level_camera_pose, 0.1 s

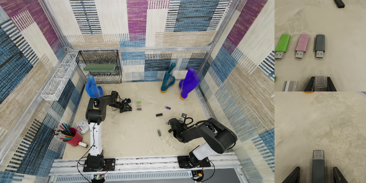R 333 883 407, 40 55 73, 88 -1 -47, 50. L -71 883 531, 84 55 1, 3 -3 -100, 17. Camera 896, -1 77 64, 100 1 0
R583721352540555573588499453050 L482721383584555501503497400017

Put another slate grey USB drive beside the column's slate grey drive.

R584722351539555573588499453009 L482721383584555502503499400029
